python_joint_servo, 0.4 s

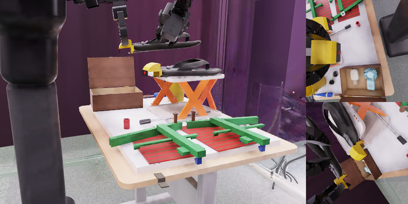R joints -82 -59 72 -112 81 -51 -15, 421 -56 318, 10 80 -59, -83 39 39, 29. L joints -104 54 -94 -127 -3 -31 -84, 322 123 299, 13 -5 -99, 24 97 -2, 54. Camera 0 -954 336, 37 90 -24, 92 -38 0
right.servo_j([-1.437, -1.038, 1.263, -1.947, 1.411, -0.895, -0.260])
right.gripper.move(0.029)
left.servo_j([-1.812, 0.951, -1.636, -2.222, -0.058, -0.541, -1.470])
left.gripper.move(0.054)

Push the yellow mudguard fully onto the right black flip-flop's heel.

right.servo_j([-1.372, -0.982, 1.271, -1.875, 1.112, -0.792, 0.109])
right.gripper.move(0.030)
left.servo_j([-1.812, 0.843, -1.658, -2.159, 0.015, -0.239, -1.549])
left.gripper.move(0.013)
